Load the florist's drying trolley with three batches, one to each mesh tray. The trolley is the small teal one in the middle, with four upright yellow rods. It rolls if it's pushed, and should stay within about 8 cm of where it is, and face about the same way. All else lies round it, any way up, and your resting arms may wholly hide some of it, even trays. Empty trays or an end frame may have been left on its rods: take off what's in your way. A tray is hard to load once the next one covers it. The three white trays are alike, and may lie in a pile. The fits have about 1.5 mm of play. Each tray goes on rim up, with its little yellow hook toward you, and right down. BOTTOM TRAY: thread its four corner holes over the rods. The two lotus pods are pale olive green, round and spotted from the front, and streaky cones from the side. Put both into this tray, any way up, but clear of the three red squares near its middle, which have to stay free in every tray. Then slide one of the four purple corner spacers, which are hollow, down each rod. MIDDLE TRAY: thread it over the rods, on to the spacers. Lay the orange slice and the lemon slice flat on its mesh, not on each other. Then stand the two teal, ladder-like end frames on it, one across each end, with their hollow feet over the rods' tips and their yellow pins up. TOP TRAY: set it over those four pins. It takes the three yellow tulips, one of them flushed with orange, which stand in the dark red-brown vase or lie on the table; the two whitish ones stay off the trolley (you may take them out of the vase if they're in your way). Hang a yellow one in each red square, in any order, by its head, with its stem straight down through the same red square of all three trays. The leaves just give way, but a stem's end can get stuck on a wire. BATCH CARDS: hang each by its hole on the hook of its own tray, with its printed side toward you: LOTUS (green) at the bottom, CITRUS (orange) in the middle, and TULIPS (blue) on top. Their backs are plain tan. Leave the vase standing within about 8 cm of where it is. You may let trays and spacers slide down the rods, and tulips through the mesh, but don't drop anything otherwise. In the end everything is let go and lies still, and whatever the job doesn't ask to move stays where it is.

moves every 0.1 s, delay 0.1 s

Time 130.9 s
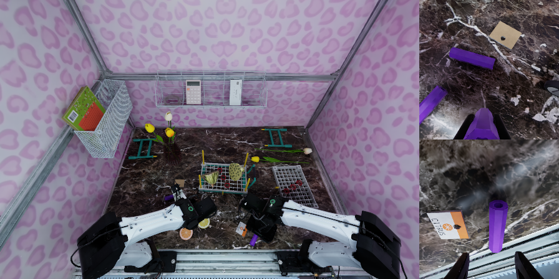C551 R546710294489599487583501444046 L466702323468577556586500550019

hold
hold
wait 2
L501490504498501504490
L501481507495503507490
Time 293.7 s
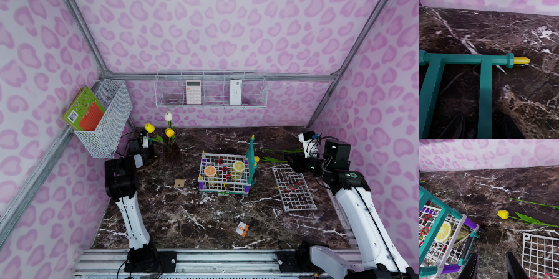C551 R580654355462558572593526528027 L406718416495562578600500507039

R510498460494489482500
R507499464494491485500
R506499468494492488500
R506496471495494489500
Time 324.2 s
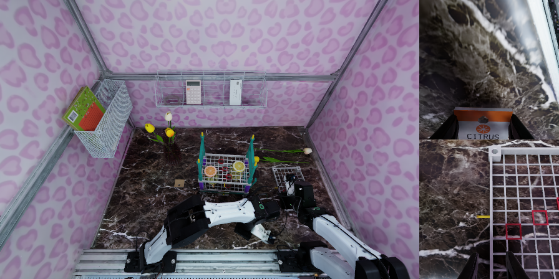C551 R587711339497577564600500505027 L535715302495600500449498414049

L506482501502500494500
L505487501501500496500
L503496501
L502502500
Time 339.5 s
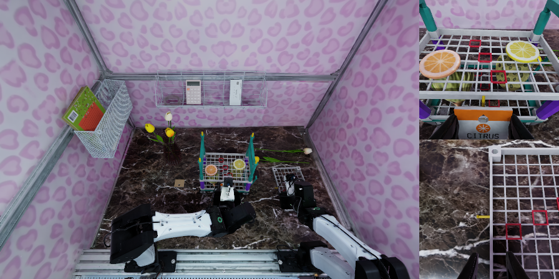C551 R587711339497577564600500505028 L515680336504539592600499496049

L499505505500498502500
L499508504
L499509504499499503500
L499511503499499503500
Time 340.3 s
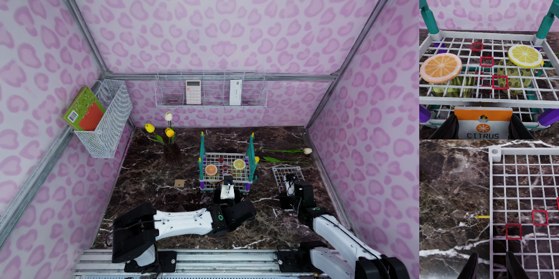C551 R587711339497577564600500505028 L515680337502539592600499498049

L500510506499498503500
L500510507499498502500
L500510508499498502500
L499510507
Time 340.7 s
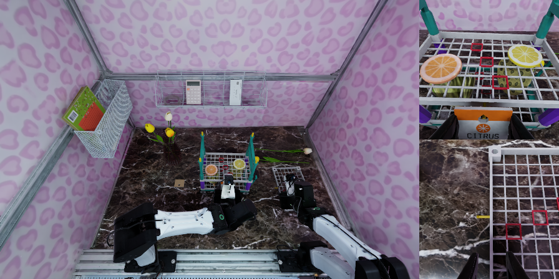C551 R587711339497577564600500505028 L515680338501539592600500498049

L499510507
L499510506
L499510506
L499510506
L499510505
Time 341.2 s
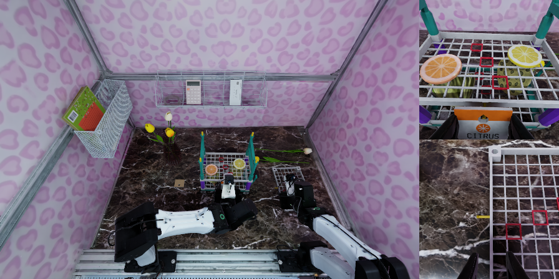C551 R587711339497577564600500505028 L515680338501539592600500499049

L498510505
L498510504
L499510502
L499510500498500502500
L499510498498501502500
L499511496498502502500
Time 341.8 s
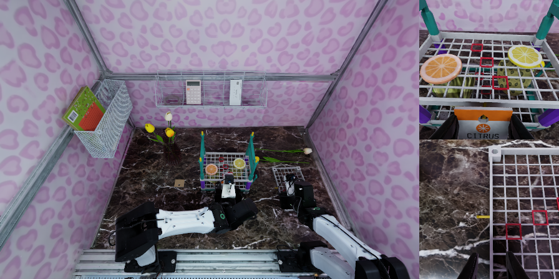C551 R587711339497577564600500505028 L516680338501538592600500499049

L499511494498503503500
L499512491498503503500
L499512491498503503500
L498512491498503503500
L498511493498502503500
L498510495498502503500
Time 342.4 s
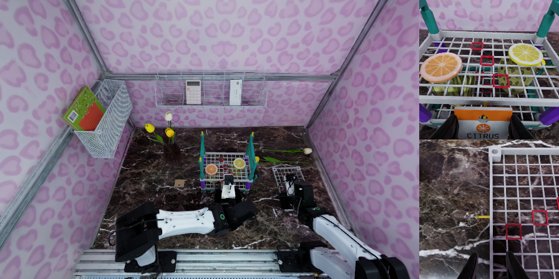C551 R587711339497577564600500505028 L515681338501539592600500499049

L498509495498502502500
L498510495498502503500
L499510495498502503500
L498509495498502503500
L498509495498502502500
L499509495498502502500
L500506496
L501503498
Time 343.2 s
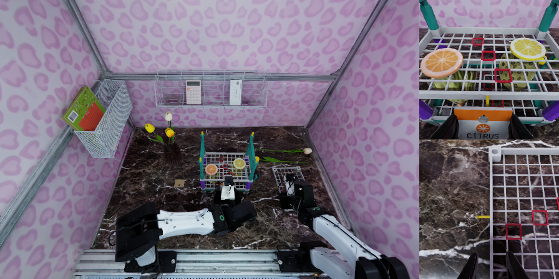C551 R587711339497577564600500505028 L515683337501540592600502498049

L501502499
hold
hold
hold
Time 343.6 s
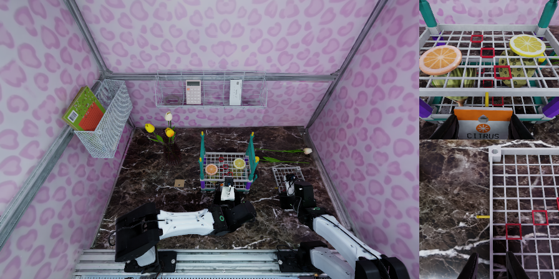C551 R587711339497577564600500505028 L515683337502540591600502497049

hold
L501498500
L501496499
L502495499501500499500
L502493499501501498500
L502491499
L502490500502500497500
L502490500502500497500
L501490501502500497500
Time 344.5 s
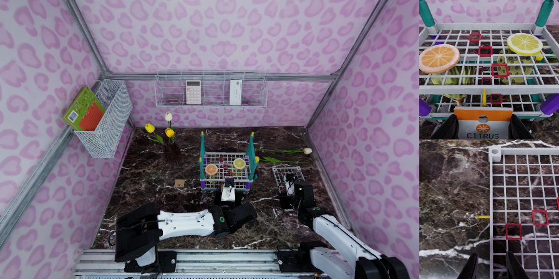C551 R587711339497577564600500505028 L515683336503541591600502496049

L500490501501500497500
L500491501
L500493501
L500496501
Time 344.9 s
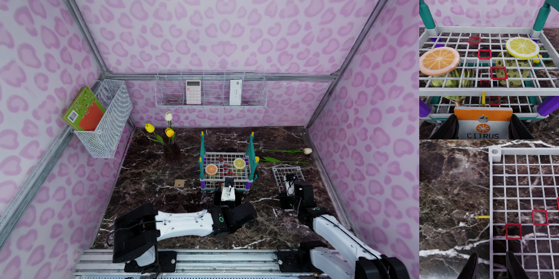C551 R587711339497577564600500505028 L516682336504540592600500496049

hold
hold
L500499504501499500500
L500499507501498500500
L500499508500497500500
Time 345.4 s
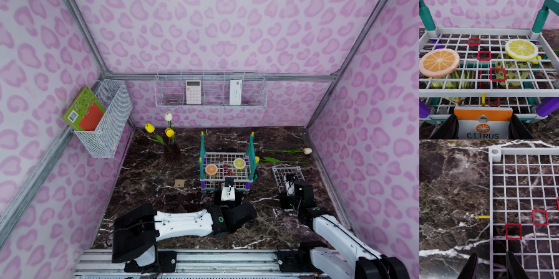C551 R587711339497577564600500505028 L516681336504539592600500496049

L499500509500497500500
L501501508500497500500
L501504506
L502506505500498502500
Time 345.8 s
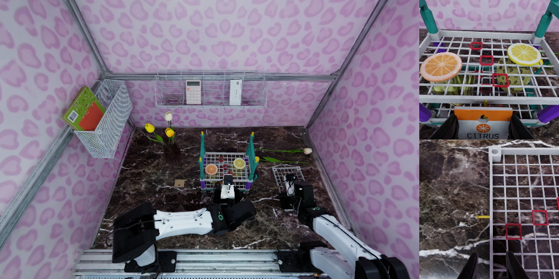C551 R587711339497577564600500505028 L515680338503539592600499498049

L502507504
L502508504
L502506505
L502505506500498501500
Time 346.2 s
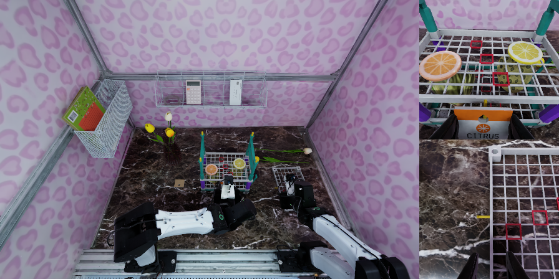C551 R587711339497577564600500505028 L515681338502539592600500498049

L502505507500497502500
L502504508500497502500
L501504509500497501500
L500504509500497501500
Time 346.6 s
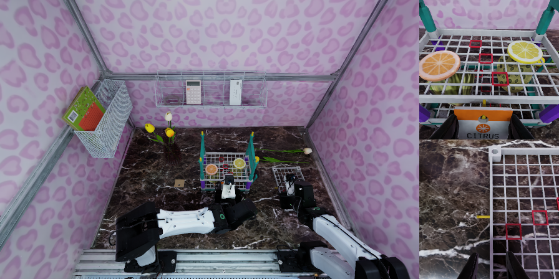C551 R587711339497577564600500505028 L516682338502540592600501498049

L500504509500497501500
L500504509500497501500
L500504509500497501500
L499504508500497501500
L499504508500497501500
L499503507
L498503504
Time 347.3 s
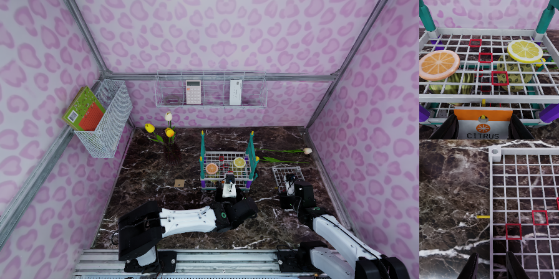C551 R587711339497577564600500505028 L516682340500540592600501499049

hold
L501499496
L501499496
L500499497
L500499498
L500499498
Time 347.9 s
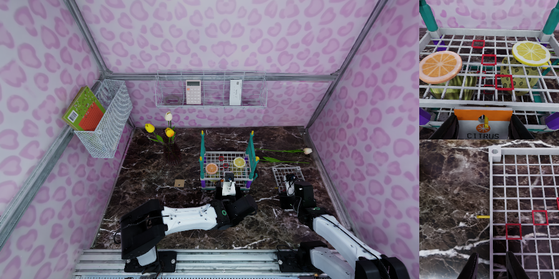C551 R587711339497577564600500505028 L515683341498540592600502501049

hold
hold
hold
hold
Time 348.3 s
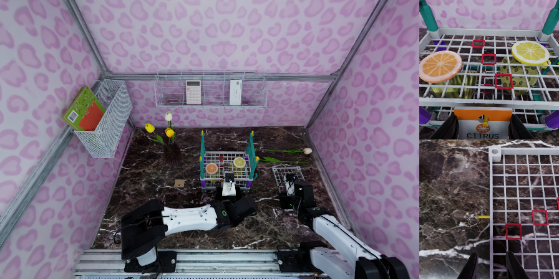C551 R587711339497577564600500505028 L515683341498540592600502501049

hold
R500501506502500500500 L500499500500500499515
R500501512503500500500 L500499500500500499515
R499504518504500500500 L500499500500500499510
R499505522504500500500
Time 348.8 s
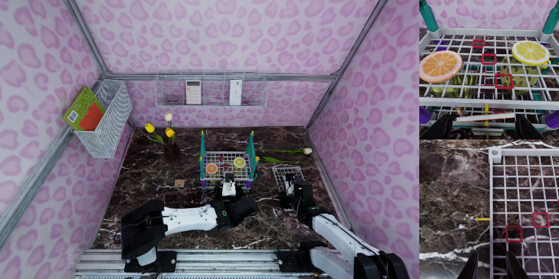C551 R587712340497577564600500505028 L515683341498540592600502501063

R499506521504500500500 L498499494500500500500
R499506519504500500500 L497498489499499501500
R499504515504500500500 L494496481498499503500
R500504511504500500500 L491493477498499505500
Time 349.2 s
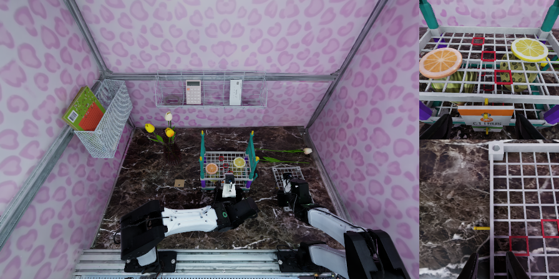C551 R587716343497578563600500505028 L515683339498540591600503501063

R500504507503500500500 L488488478495501507500
R500506502501500500500 L484485480491504509500
R500506499 L473482488487505511500
R501505498 L464482493483507512500
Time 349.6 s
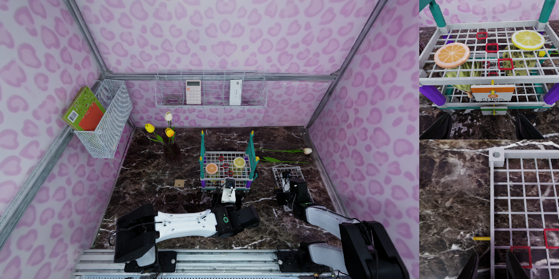C551 R587717346497576565600500506028 L513679332498544590600508498063

R501504498 L470489496484506511500
R501504498 L467492497484507511500
R501505497 L466495494483508511500
R501505497 L465495494483509510500
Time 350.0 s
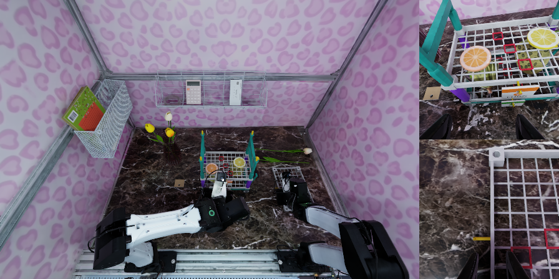C551 R586717346497576565600500506028 L503673332498554584599514493063

R501504497 L462493490483509509500
R500502499 L462496486483511509500
L466498485484511509500
L465498482483512507500
